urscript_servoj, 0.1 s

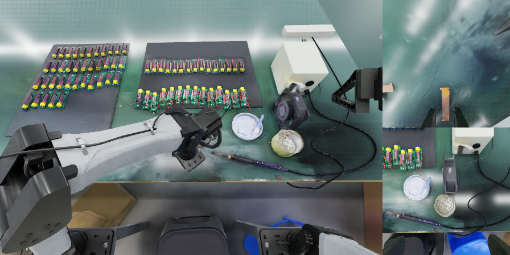R joints -12 78 99 -84 -6 -10, 279 -352 305, 47 0 -89, 0 -100 0, 92. L joints -53 122 89 -57 0 0, 241 -4 16, 0 0 -100, -79 -61 0, 22. Camera 85 -27 573, 44 2 -90, 0 -100 -2
servoj([-0.2056, 1.3593, 1.7211, -1.4596, -0.0976, -0.1780]) # right
rq_move(0) # right
servoj([-0.9177, 2.1260, 1.5453, -0.9945, -0.0023, 0.0012]) # left
rq_move(195) # left

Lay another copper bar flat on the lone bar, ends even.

servoj([-0.8895, 2.0853, 1.6419, -1.1312, -0.0011, -0.1221]) # left
rq_move(193) # left
